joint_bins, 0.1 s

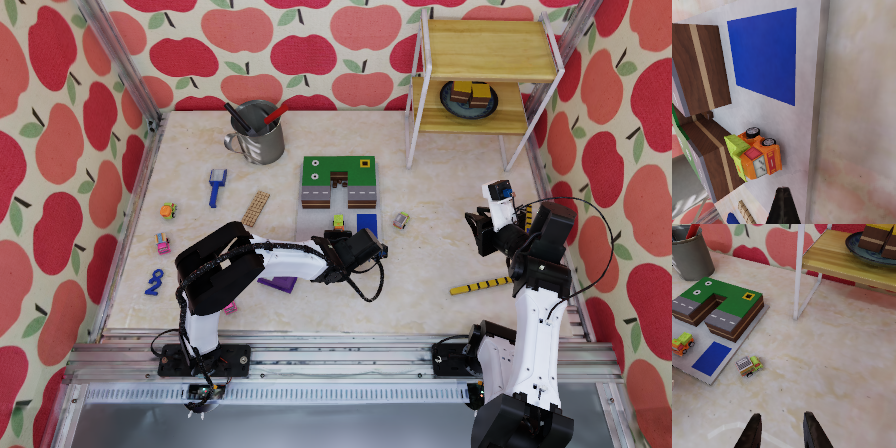R joints -20 41 36 -30 -39 -25, 260 -288 215, 80 37 -47, 41 -91 0, 28. L joints -60 110 59 -14 -38 39, 289 4 41, 71 -1 -71, -71 1 -71, 0. Camera -177 -2 968, 48 1 -87, 0 -100 -1

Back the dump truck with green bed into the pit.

128 128 128 128 128 128 77 130 131 130 132 129 130 0
